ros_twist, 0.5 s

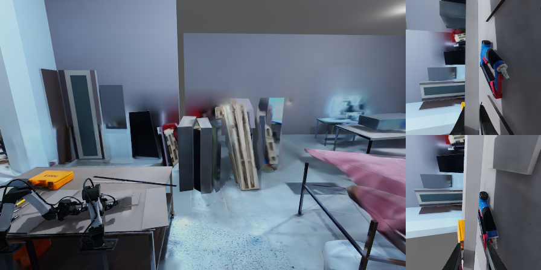R 355 -204 124, 96 16 -24, -23 -9 -97, 27. L 314 -39 131, 96 -21 -21, -22 -4 -98, 13. Camera -1054 -956 1041, 97 -4 -24, -4 -100 0

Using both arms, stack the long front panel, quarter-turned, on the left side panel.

right_twist: {linear: {x: 0.001, y: 0.002, z: 0.003}, angular: {x: 0.01, y: -0.01, z: -0.01}}
right_gripper: {position: 0.000}
left_twist: {linear: {x: 0.000, y: 0.000, z: 0.000}, angular: {x: 0.00, y: 0.00, z: 0.00}}
left_gripper: {position: 0.000}
